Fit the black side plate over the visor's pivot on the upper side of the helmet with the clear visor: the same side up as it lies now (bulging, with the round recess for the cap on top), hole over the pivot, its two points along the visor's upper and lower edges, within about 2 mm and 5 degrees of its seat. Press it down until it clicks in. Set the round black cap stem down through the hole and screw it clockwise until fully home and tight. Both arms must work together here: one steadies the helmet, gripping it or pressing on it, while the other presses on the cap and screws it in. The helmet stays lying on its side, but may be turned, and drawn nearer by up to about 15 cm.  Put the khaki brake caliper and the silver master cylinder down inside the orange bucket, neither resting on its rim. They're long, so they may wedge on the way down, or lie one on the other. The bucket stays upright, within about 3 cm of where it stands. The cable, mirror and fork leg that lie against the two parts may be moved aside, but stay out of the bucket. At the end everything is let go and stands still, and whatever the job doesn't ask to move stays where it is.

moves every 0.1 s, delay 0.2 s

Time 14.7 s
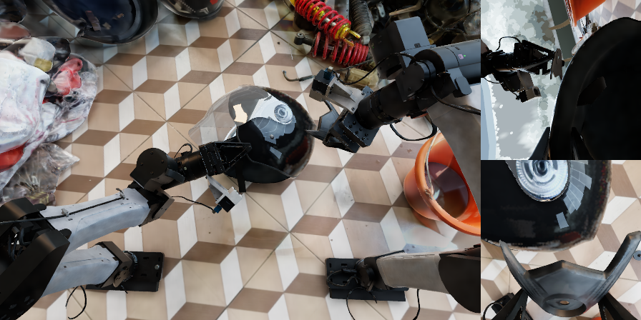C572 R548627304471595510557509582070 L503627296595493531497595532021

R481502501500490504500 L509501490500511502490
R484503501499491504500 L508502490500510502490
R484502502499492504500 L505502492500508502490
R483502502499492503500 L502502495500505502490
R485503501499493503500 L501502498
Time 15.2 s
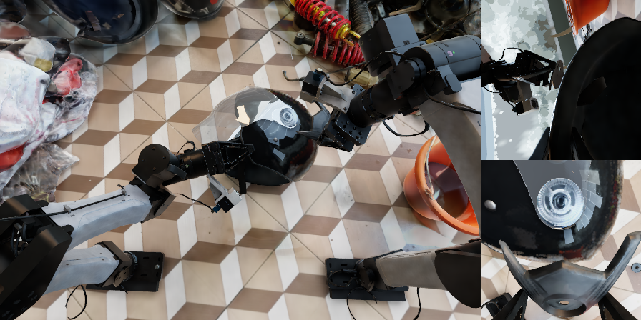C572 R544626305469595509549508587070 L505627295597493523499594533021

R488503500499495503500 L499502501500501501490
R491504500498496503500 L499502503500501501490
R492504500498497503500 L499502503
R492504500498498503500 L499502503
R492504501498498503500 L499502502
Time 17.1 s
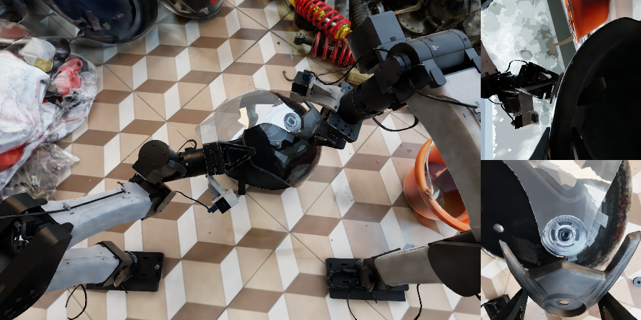C572 R538625307465594507541509591070 L505627294598494518500594533021

R488501504497502501500 L499501502
R487499505 L499501502
R489499503 L499501501
R491500503 L500501501
R492501502
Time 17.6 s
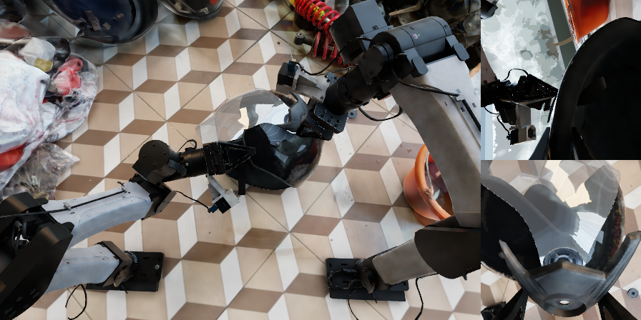C572 R531624310464593507540509591070 L505627294598494518500594533021

R492502502
R492503502
R492503502
R495502501
R498502500
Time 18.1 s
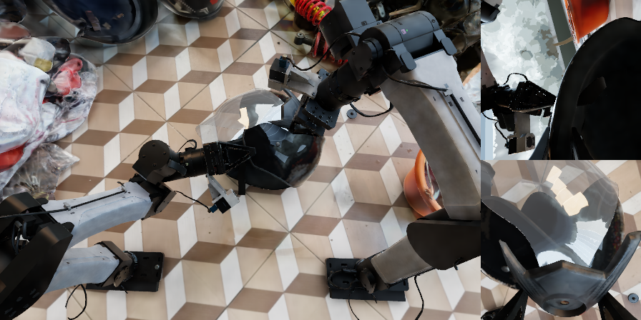C572 R528624311464593506540510591070 L505627294598494518500594533021

R500502500
R501502500
R501502500
R500503500
R500503500
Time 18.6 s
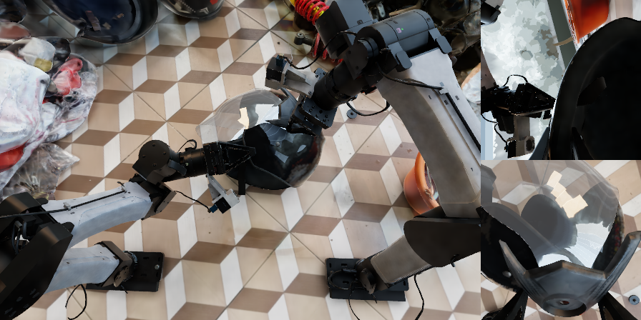C572 R528624311464593506541510591070 L505627294598494518500594533021

hold
hold
hold
hold
hold
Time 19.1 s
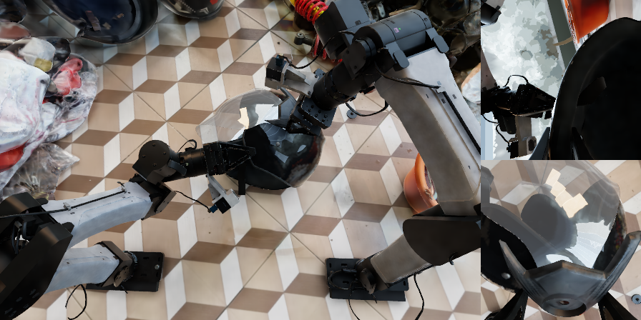C572 R528625311464593505542511590070 L505627294598494518499594533021

hold
R500503499
R499506499
R498509499
R498511499
R499507501
R498507500
R498507499
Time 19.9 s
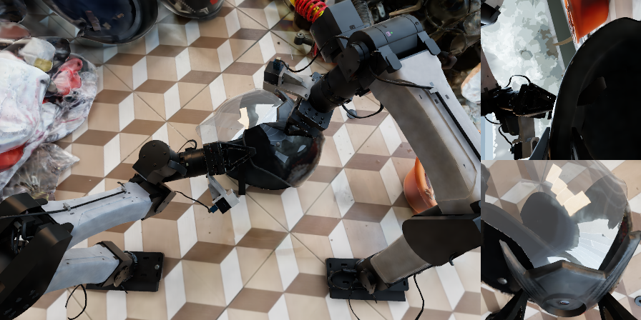C572 R527628311465594504542512590070 L505627294598494518499594533021

R499506499
R499507499500499500500
R498508499
R499508499
R499508499
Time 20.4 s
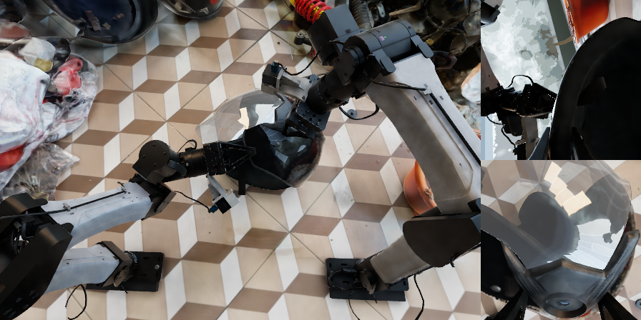C572 R526629311464593504542512590070 L505627294598494518499594533021

R499508499
R499508499
R499508499
R499508499
R499507499
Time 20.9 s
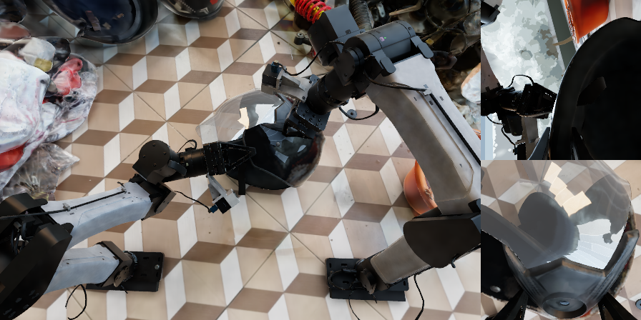C572 R526629311464593505542511590070 L505627294598494518499594533021

R499507499
R499507499
R499507499
R499507498
R499507499
R499507499
R499507498
R499507498498499499515
R499507498498499499515
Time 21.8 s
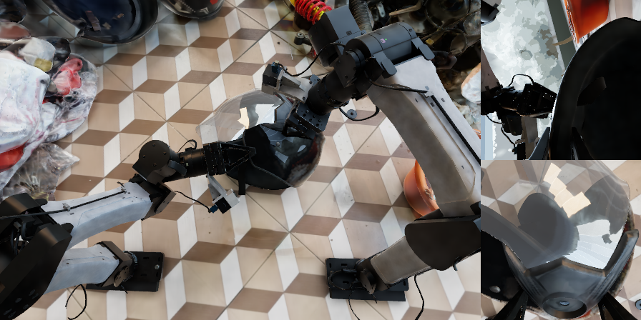C572 R526629312464593505542511590072 L505627294598494518499594533021

R499507499498499499510
R499507498
R499507498
R499507498
R501502497499500499500
R503497496501500499500
R506491495503501499500
R509486495505501499500
R512480495508502499500
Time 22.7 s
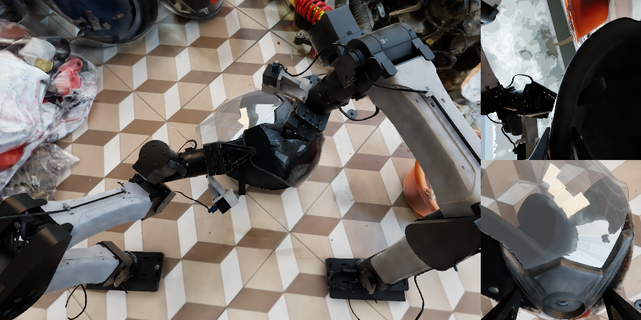C572 R526629312464593506542510590083 L505627294598494518499594533021

R515474495511503500500
R514474497510502500500
R511475500510502501500
R508479503508502501500
R507483504507502501500
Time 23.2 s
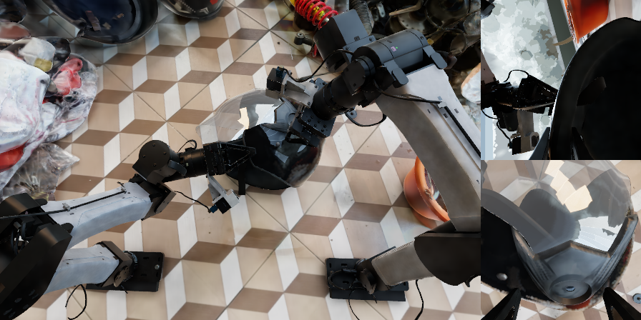C572 R529627309465593509542507590083 L505627294598494518499594533021

R507483503507502501500
R507483503507502501500
R505484502506501501500
R504488502504501501500
R502493503
